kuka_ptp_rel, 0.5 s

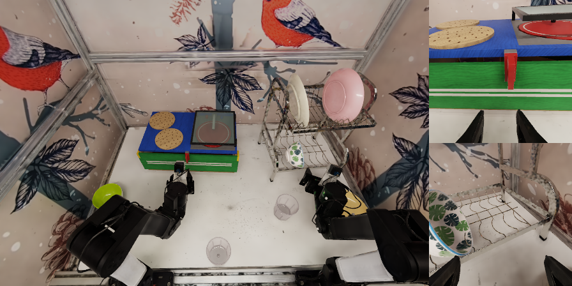R joints -2 86 11 62 18 8, 350 -365 111, 91 -33 -24, -36 -93 -7, 90. L joints -29 94 20 60 -28 -4, 370 193 114, 97 1 -23, 0 -100 -6, 35. Camera -48 61 797, 64 0 -77, -1 -100 -1

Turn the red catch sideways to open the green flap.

L: PTP_REL {A1 0.06, A2 0.04, A3 0.37, A4 2.95, A5 1.12, A6 0.76}
L: GRIP(36.1)
